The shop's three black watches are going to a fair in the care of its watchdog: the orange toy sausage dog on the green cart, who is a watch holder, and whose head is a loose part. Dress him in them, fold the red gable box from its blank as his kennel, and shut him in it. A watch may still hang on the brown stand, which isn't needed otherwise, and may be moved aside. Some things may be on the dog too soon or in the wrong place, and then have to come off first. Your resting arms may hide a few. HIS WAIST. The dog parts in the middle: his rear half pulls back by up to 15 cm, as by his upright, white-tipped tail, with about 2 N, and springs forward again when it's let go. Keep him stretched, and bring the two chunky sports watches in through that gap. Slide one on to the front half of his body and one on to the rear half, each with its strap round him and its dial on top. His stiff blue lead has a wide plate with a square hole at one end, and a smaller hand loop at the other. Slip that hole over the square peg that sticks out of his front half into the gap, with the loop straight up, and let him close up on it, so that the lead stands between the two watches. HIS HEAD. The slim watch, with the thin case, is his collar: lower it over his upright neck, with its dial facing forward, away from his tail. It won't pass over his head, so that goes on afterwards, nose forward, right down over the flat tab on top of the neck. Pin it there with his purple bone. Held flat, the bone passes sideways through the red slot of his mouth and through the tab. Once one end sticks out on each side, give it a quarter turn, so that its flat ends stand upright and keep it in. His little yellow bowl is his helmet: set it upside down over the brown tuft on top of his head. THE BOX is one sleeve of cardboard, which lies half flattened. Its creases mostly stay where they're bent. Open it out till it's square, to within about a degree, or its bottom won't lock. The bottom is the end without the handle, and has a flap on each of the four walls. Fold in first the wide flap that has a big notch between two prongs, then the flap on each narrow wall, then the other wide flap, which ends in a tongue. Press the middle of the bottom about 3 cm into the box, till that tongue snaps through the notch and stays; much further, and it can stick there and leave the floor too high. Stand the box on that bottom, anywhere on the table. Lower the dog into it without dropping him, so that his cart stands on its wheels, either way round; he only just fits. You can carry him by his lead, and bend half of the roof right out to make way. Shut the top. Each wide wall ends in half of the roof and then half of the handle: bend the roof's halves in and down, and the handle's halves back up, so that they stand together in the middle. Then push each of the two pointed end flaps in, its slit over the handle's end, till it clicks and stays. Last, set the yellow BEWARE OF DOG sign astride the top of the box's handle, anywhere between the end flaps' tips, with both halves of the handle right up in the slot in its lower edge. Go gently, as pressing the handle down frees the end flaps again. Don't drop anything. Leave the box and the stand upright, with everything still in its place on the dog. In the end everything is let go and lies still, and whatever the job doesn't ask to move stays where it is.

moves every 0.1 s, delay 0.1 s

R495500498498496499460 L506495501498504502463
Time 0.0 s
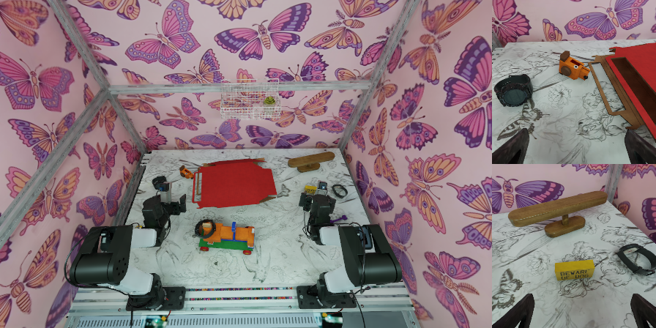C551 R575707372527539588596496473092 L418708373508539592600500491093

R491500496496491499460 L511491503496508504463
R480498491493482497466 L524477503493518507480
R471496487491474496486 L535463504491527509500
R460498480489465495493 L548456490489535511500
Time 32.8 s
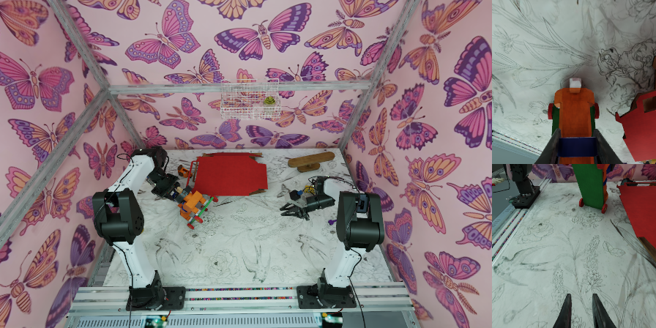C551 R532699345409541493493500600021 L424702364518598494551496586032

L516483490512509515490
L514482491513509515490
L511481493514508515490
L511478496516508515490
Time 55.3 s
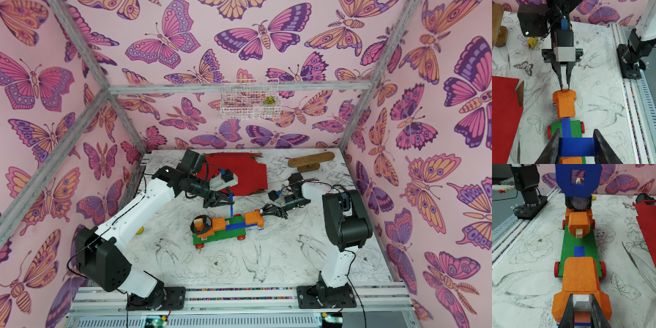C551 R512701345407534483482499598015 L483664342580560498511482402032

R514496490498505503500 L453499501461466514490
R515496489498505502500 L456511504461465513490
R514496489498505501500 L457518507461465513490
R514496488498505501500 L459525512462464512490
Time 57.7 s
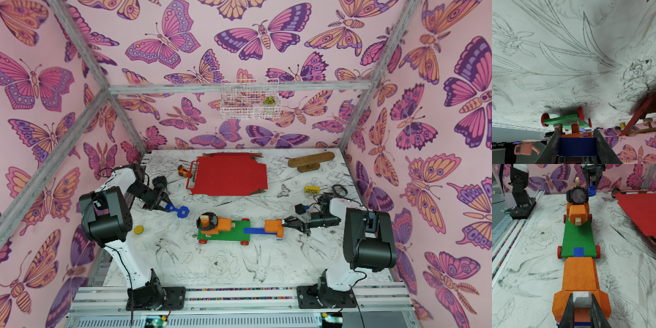C551 R532700334405532505505499600015 L414716358553585494529489595032

R500496494 L493542491493496503490
R500496495 L494534490493497503490
R500496496 L495530488493498502490
R500496497 L496524486492498502490
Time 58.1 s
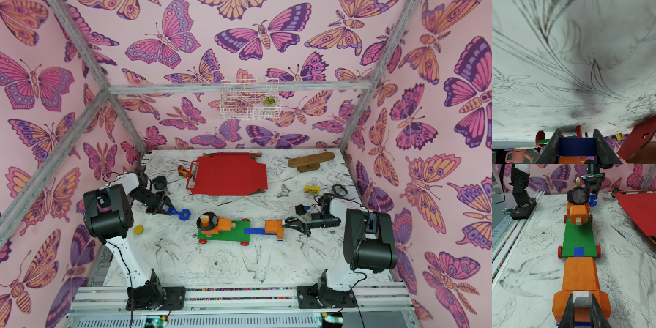C551 R532700333405532506505499600015 L413723359552586496527488596032

R499496497 L497520485491499501490
R499496498 L497516484491499501490
R499497498 L497515483490499501490
R499497498 L497514483491499501490
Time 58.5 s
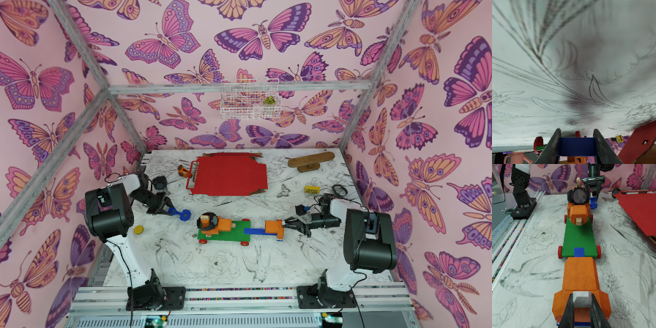C551 R532700333405532505505499600015 L413725360551586496526488596032

R499497498 L497514483491499501490
R499497498 L497514483490499501490
R499497498 L498513482490499501490
R499497498 L498513482490499501490
R499497499 L498513482490499501490
R499497499 L498513482490499501490
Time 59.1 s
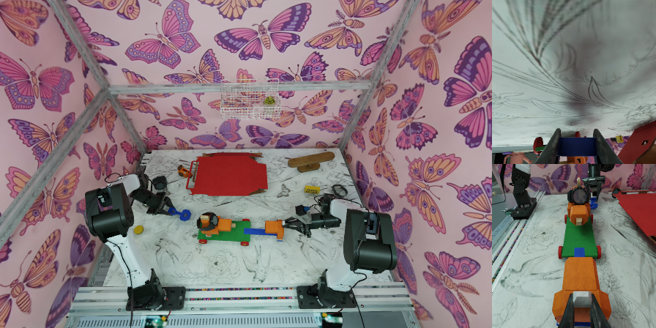C551 R532700333405532505505499600015 L413725360551586497526488596032

R499497499 L498513482490499501490
R499497500 L498511483491499501490
R499497500 L499507486493499500490
R499498500 L500503492496499500490
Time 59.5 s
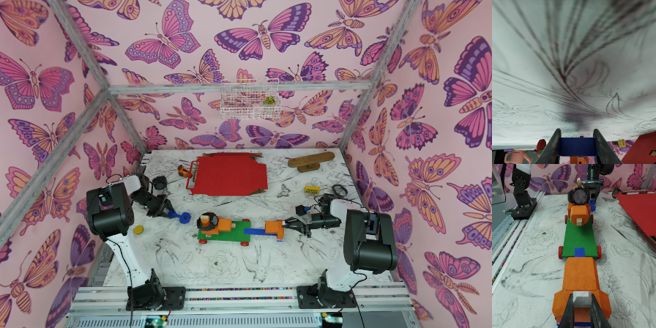C551 R532700333405532505505499600015 L412728357551586492526493596032

R499498500 L500502493497500500490
R499498500 L500502493497500500490
R500497500 L500502493497499500490
R500498500 L500502493497499500490
R500498500 L500502493497500500490
R499498500 L500502493497500500490
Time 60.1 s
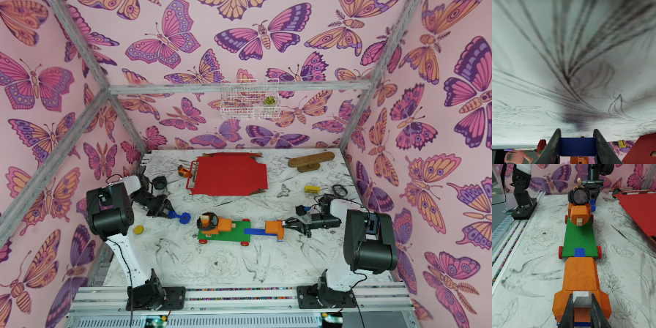C551 R532700333405532505505499600015 L412728357551586492526493596032

R499498500 L500502493497499500490
R499498501 L500502493497499500490
R499498501 L500502493497500500490
R499498500 L500502493497500500490
R499498500 L500502493497499500540
R499498501 L500502493497499500540
R499498500 L500502493496499500540
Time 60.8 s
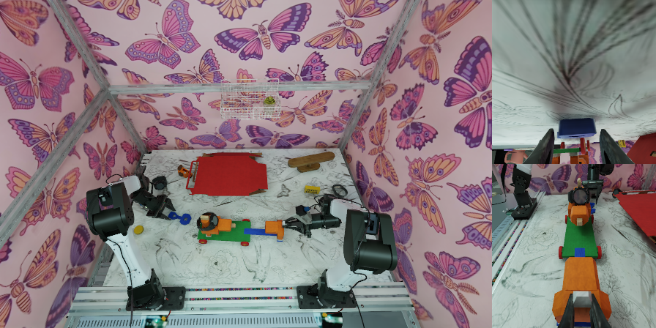C551 R532700333405532505505499600015 L412728357551586492526493596069

R499498501 L500502493496500500523
R499498500 L500502493497499500515
R499498501 L500502493497499500505
R499498500 L500502493497499500500
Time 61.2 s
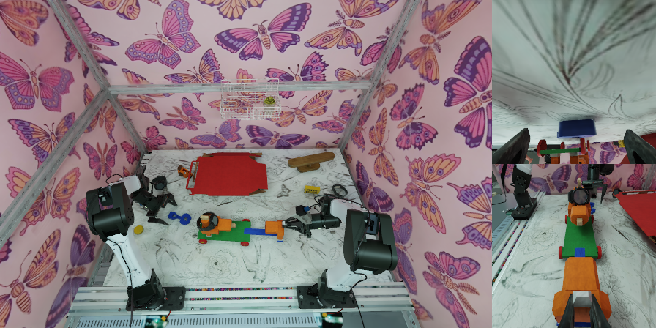C551 R532700333405532505505499600015 L412728357551586492526493596091

R499498501 L500502493497500500500
R499498501 L500502493497500500500
R499498501 L496494494497499500500
R499498501 L491487495497499500500
R499498500 L487474498498502501500
R499498501 L485462505501506502500
R499498500 L496452513508517504500
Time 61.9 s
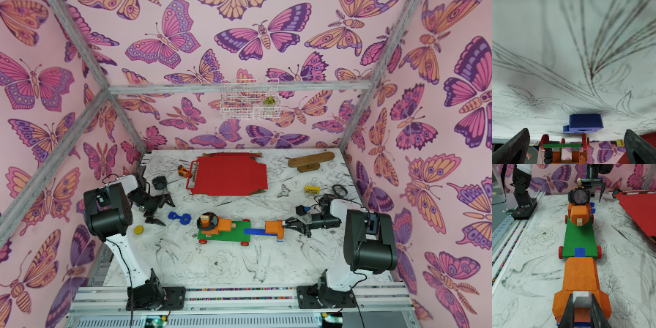C551 R532700333405532505505499600015 L409724357550586491525496597091

R499498501 L507448515511527506500
R499498501 L519446512514536509500
R500498501 L527443512516541510500
R499498500 L530443508517544510500
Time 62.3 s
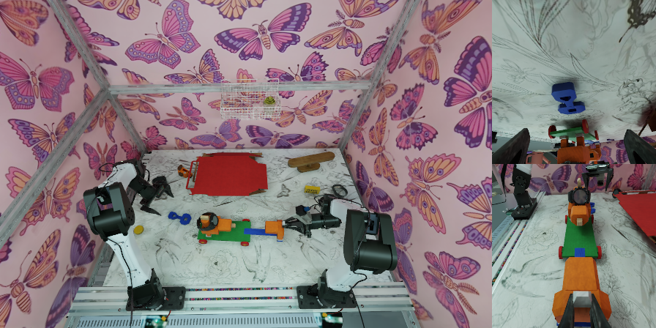C551 R532700333405532505505499600015 L412711363541590488551488585091

R499498501 L528444505518544510500
R499498500 L527447501517545510500
R500498501 L528449497516545510500
R500498501 L529452495516546510500
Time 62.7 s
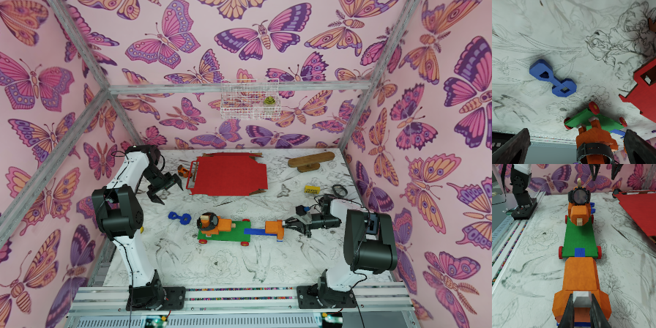C551 R532700333405532505505499600015 L422698365527595487583484554091

R499498500 L529455493516546510500
R499498500 L529458493516546510500
R499498501 L529460494516546510500
R500498501 L529464495516547510500
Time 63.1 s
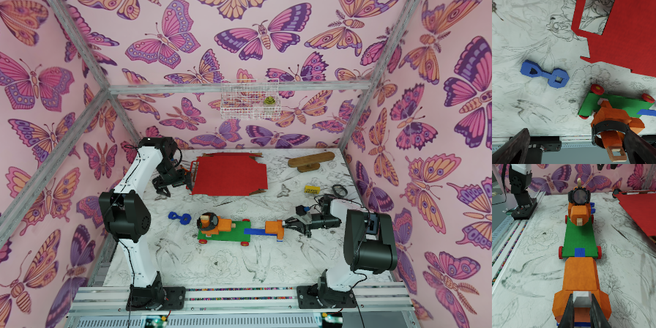C551 R532700333405532505505499600015 L433689363514598489599488511091

R499498501 L529467495516547510500
R499498501 L528471491514547510500
R500498500 L527473489513547510500
R500498500 L526476487511547510500
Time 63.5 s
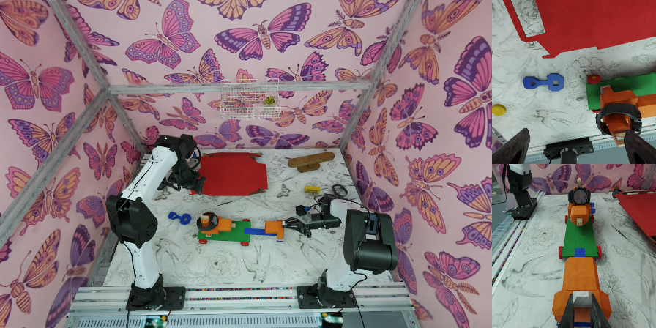C551 R532700333405532505505499600015 L444684360501600495593497465091

R499498500 L525479485509547511500
R499498501 L523485481507547512500
R499498501 L521489477504546513500
R500498501 L518494474502546514500
